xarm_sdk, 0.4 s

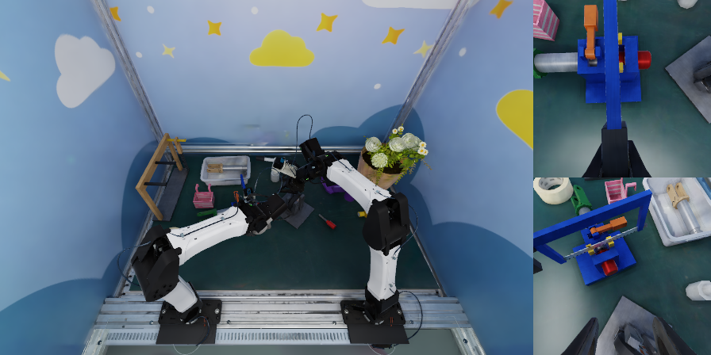R 401 -8 193, 13 69 -72, 98 -19 1, 47. L 268 104 146, 53 14 -83, 26 -97 0, 16. Camera -142 54 870, 65 0 -76, 0 -100 0
right.set_servo_cartesian([400.6, -7.9, 192.5, 179.5, -44.4, 79.6])
right.set_gripper_position(424)
left.set_servo_cartesian([268.2, 104.5, 145.8, 180.0, -33.5, 14.9])
left.set_gripper_position(146)

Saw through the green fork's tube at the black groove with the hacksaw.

right.set_servo_cartesian([400.5, -7.9, 192.4, 179.7, -44.3, 79.5])
right.set_gripper_position(422)
left.set_servo_cartesian([264.2, 103.6, 127.3, 180.0, -32.1, 14.5])
left.set_gripper_position(0)
